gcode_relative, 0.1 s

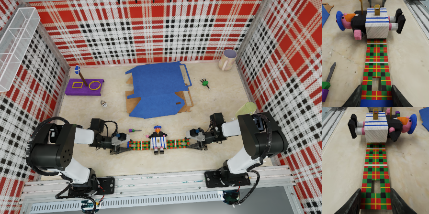R 181 -149 21, 1 86 -51, 100 -1 -1, 45. L 186 145 21, 0 -86 -50, -100 0 0, 45. Camera -111 3 874, 51 -3 -86, -6 -100 0

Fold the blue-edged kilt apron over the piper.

T1 G91 G1 X-1.5 Y0.5 Z8.5 A-4.5 B0.2 C-0.2 S29.9
T2 G91 G1 X0.0 Y0.0 Z0.0 A0.0 B0.0 C0.0 S30.4
